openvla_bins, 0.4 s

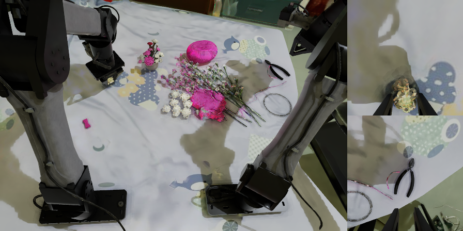R 395 -214 660, -14 29 95, 64 -70 30, 23. L -225 -127 711, -16 39 91, 75 -55 36, 35. Camera 562, 2 -52 -85

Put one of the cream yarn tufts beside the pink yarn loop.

128 128 128 128 128 128 62 128 128 128 128 128 128 101
